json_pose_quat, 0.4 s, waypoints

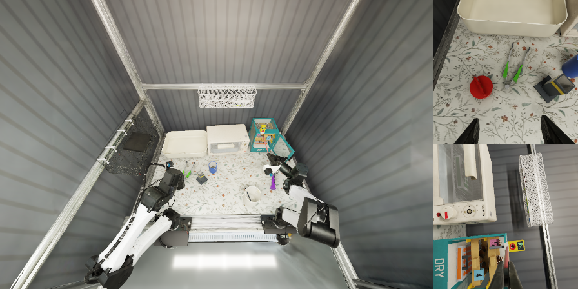R 325 -273 235, 82 57 4, 2 -9 100, 6. L 194 282 208, 69 11 -71, 16 -99 1, 61. Camera -115 49 882, 63 0 -77, -1 -100 -1
{"right": {"position": [0.325, -0.273, 0.235], "rotation": [0.307, 0.347, 0.602, 0.651], "gripper": 0.006}, "left": {"position": [0.194, 0.282, 0.208], "rotation": [0.026, -0.922, -0.076, -0.379], "gripper": 0.061}}

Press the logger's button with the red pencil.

{"right": {"position": [0.329, -0.276, 0.242], "rotation": [0.327, 0.340, 0.596, 0.650], "gripper": 0.000}, "left": {"position": [0.194, 0.282, 0.207], "rotation": [0.027, -0.922, -0.078, -0.379], "gripper": 0.060}}
